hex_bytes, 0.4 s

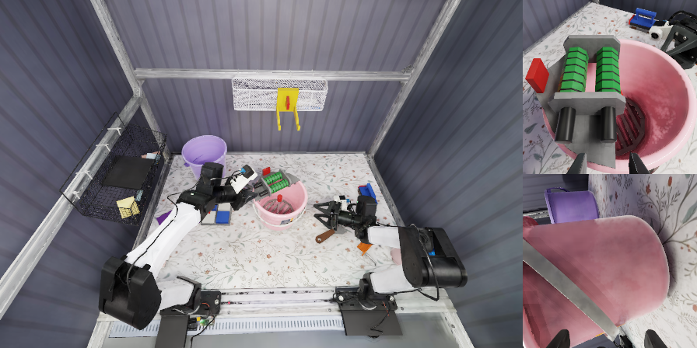R 232 761 444, -85 28 45, 19 95 -24, 52. L -29 629 445, 75 50 44, 50 0 -86, 31. Camera 878, 1 76 64, 100 -1 0

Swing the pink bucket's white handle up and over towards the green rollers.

86A8468549046FF769708800800800800800800A9E
